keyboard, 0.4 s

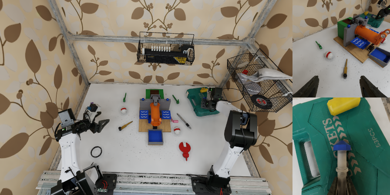R 443 810 612, 10 80 59, 98 0 -18, 13. L -229 662 408, 60 41 68, 75 1 -66, 71. Camera 879, 1 77 64, 100 -1 0

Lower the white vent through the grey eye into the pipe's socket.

R> a22 r34 s9 q5 j2 x13 L> d49 r46 w17 k9 q1 l5 x6
